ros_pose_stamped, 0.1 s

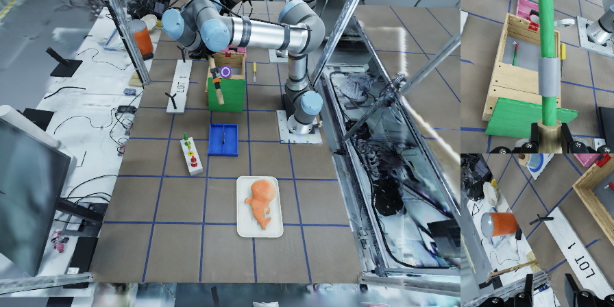R 523 66 491, 51 -48 -71, -56 44 -70, 31. L 540 287 419, -30 -57 -77, -92 -4 39, 24. Camera 455 1131 1014, -2 -48 -87, -100 -1 3
right_pose: {position: {x: 0.5230, y: 0.0664, z: 0.4908}, orientation: {x: -0.395, y: 0.835, z: -0.356, w: 0.140}}
right_gripper: {position: 0.0315}
left_pose: {position: {x: 0.5396, y: 0.2874, z: 0.4186}, orientation: {x: 0.717, y: -0.608, z: 0.073, w: 0.334}}
left_gripper: {position: 0.0241}

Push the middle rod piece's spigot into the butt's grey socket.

right_pose: {position: {x: 0.5230, y: 0.0664, z: 0.4910}, orientation: {x: -0.395, y: 0.835, z: -0.356, w: 0.140}}
right_gripper: {position: 0.0317}
left_pose: {position: {x: 0.4593, y: 0.3039, z: 0.3942}, orientation: {x: 0.730, y: -0.501, z: -0.055, w: 0.462}}
left_gripper: {position: 0.0000}
